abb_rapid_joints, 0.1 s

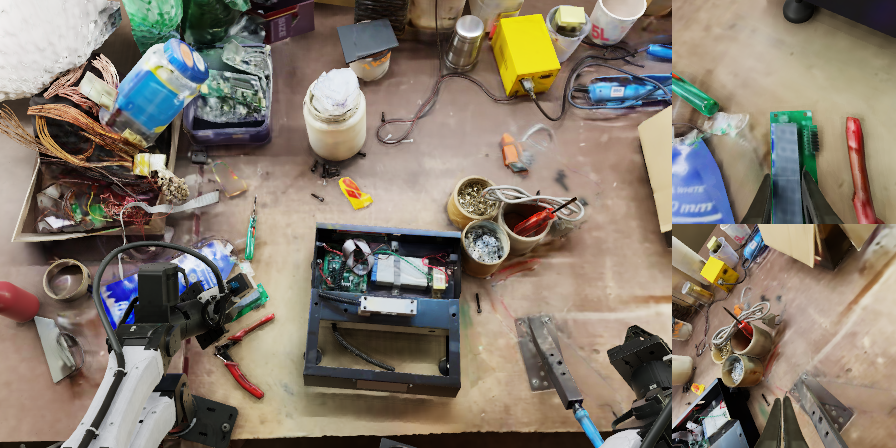R joints -51 70 63 -47 -37 0, 270 -402 234, 77 1 -64, -39 -79 -48, 0. L joints 16 52 10 -21 31 53, 201 196 21, 53 -39 -75, -67 -73 -10, 20. Camera 19 -42 1019, 35 10 -93, 27 -96 0
T_ROB_R: MoveAbsJ [-51.3,70.2,63.4,-46.9,-36.8,-0.5], vmax, fine, tool0;
T_ROB_R: g_MoveTo 0.0;
T_ROB_L: MoveAbsJ [15.7,51.8,10.5,-20.8,31.3,52.7], vmax, fine, tool0;
T_ROB_L: g_MoveTo 19.7;

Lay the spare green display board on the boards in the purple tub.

T_ROB_L: MoveAbsJ [16.0,51.8,10.3,-20.9,30.4,52.6], vmax, fine, tool0;
T_ROB_L: g_MoveTo 13.7;
